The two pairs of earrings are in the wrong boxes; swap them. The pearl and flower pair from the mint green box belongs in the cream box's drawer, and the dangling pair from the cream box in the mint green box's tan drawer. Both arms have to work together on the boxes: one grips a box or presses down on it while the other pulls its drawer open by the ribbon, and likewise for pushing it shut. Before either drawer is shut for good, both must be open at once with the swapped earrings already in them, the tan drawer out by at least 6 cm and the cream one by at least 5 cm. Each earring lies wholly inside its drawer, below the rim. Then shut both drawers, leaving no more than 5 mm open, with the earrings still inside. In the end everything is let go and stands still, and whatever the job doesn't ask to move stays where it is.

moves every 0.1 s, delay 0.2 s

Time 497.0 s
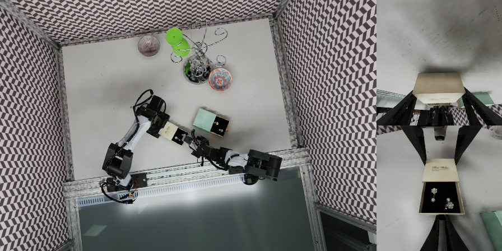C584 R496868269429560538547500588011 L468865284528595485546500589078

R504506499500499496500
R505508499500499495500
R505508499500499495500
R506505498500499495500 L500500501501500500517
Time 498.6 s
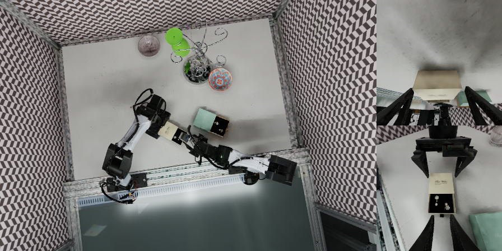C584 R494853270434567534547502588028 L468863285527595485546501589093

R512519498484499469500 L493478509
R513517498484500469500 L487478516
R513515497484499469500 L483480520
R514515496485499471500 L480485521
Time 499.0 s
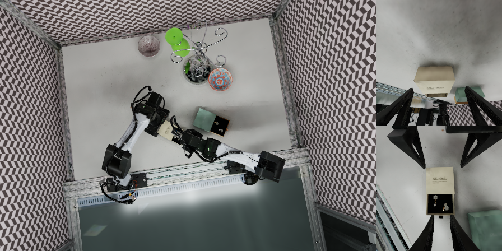C584 R491854272453585525548502588028 L466859287528595486545500589094

R516514495486499473500 L481490518498502501500
R518514494488499476500 L484492514498503501500
R518512494490498481500 L490493507498503500500
R517510494491498482500 L492493506498503500500
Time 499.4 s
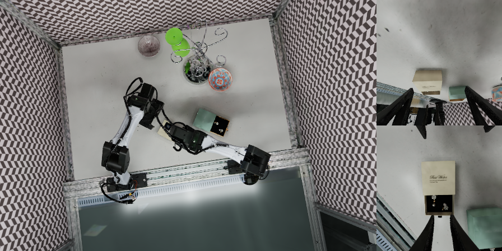C584 R489855274472595514549501587028 L460855296528595488544498590094

R515509495491498483500 L493494505498502500500
R511508496492499484500 L493494506
R512508497493499485500 L493495505
R513508496493499486500 L494495504
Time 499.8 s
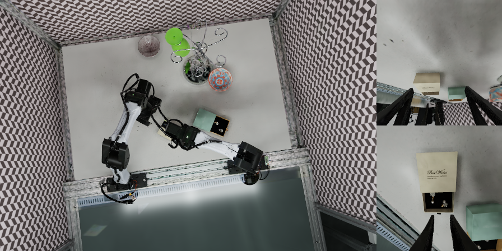C584 R490856274484598508549501587029 L458854299528595487545499589094

R513508496493499487500 L495495505
R512508496493499487500 L495496506
R512508496494498488500 L496496504
R512507496495498489500 L497496502
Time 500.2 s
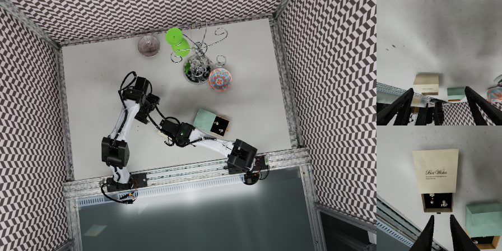C584 R490856274491599504550501587029 L456854301528595487545499589094

R513507495495498491500 L499496499
R512506495496499492500 L500495499
R511506496496499493500 L500496499
R510506496497499494500 L500496499
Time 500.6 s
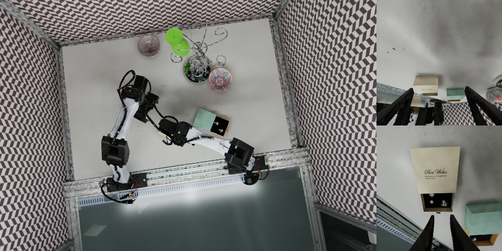C584 R490856274495600502549501587029 L455854303528595486545499589094

R508506497497499495500 L500496499
R506504498498499496500 L500498499
R504502498
hold
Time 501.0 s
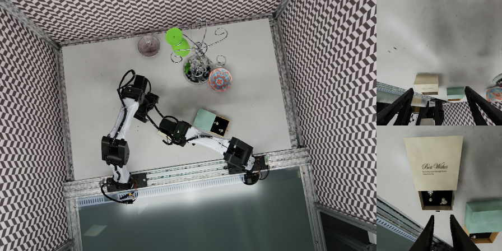C584 R492858274500600499549501587029 L455853303528595486546500589094

hold
hold
R498499501
R498499501
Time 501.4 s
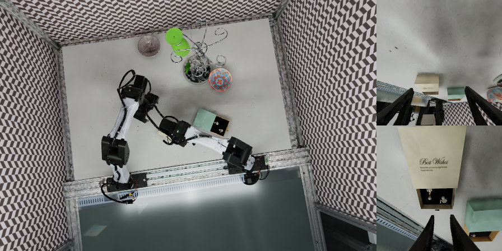C584 R493858273502600498549500587029 L455853302528595485546500589094

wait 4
R499504501
R499508502
R498514503
R498518503
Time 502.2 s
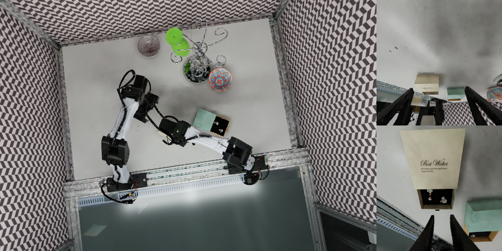C584 R492858273501600499548500587029 L455853302528595485546500589094

R500519503
R502519502
R502517501
R502516500
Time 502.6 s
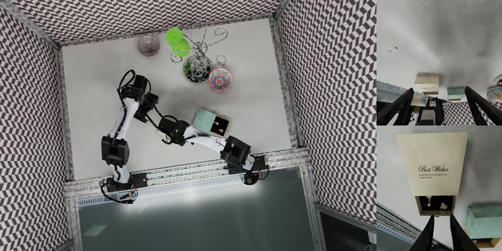C584 R491861274501600499548501588029 L455853302528595485546500589094

R503513499
R503513499
R503514499
R503514499
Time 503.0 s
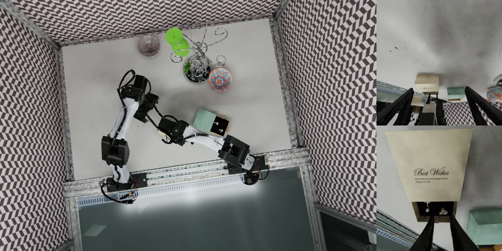C584 R491864275500600499548501588029 L455853302528595485546500589094

R504513499
R504510499
R504508499
R505508499
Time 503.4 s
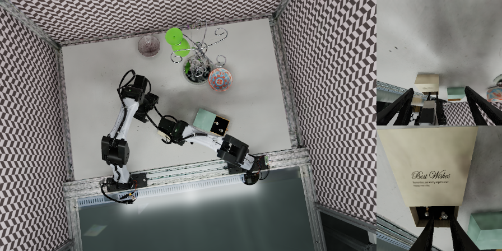C584 R490866275500600499548501588029 L455853302528595485546500589094

R505508498
R505507498
R503504499
hold
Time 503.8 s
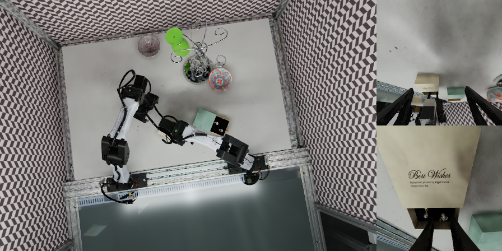C584 R491867275501600499548500588029 L455853302528595485546500589094

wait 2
R501502500
R501503500
R501503500
R501503500
R501502500
